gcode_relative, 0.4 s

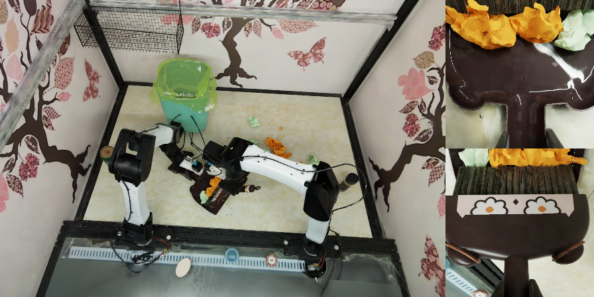R 156 -13 135, -5 -5 -100, 87 -50 -2, 21. L 255 160 18, -29 -48 -83, -86 51 0, 29. Camera -177 28 983, 51 1 -86, 5 -100 2

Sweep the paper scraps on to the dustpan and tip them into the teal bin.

T1 G91 G1 X-20.6 Y-34.0 Z20.5 A-1.1 B0.8 C-0.3 S0.0
T2 G91 G1 X0.0 Y-0.3 Z0.2 A-0.2 B0.0 C0.0 S0.0
